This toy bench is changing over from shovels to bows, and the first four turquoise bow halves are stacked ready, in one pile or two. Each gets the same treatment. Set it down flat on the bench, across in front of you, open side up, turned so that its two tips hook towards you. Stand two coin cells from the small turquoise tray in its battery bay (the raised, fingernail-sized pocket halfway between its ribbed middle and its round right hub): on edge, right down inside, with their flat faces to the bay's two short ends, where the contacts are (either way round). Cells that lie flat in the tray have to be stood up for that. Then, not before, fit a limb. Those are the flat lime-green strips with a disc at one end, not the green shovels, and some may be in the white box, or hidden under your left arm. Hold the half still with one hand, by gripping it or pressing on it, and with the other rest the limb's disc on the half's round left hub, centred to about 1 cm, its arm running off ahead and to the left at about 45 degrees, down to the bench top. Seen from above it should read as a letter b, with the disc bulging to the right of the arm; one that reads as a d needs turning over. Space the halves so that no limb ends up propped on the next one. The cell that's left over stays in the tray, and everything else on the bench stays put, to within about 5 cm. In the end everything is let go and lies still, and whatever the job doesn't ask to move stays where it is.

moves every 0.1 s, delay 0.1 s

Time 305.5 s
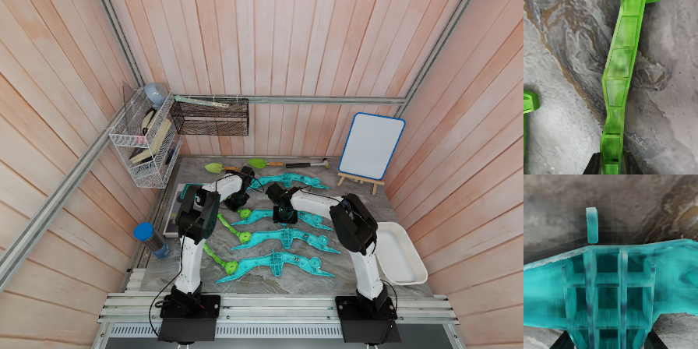C550 R531719365502598517600499493047 L475719380480597512565504576015

L500503499
L500502499
hold
hold
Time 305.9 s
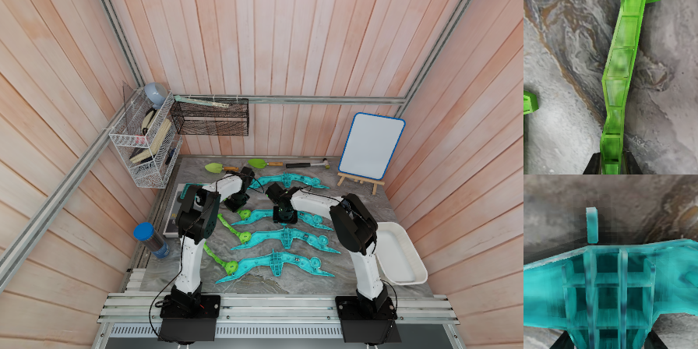C550 R531719365502598517600499493047 L475719380480597512565504576015

hold
L500500499500500500516
L500500499500500500516
L500500500500500500513
hold
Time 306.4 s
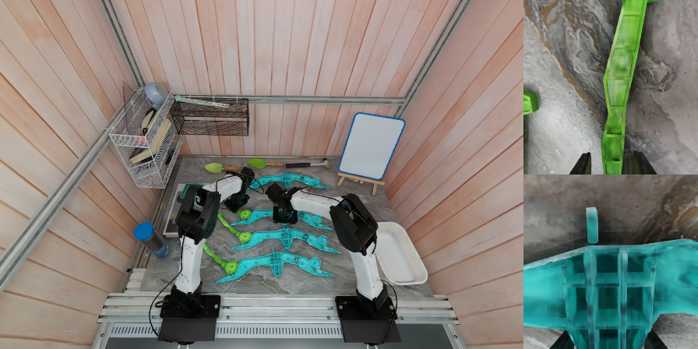C550 R531719365502598518600499493047 L475720380480597511565504576029

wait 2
L500498501
L500497501
L500489500
L500481500
R500499500500500500518 L500466501
R500499500500500500518 L501453502
R500499500500500500513 L500446501
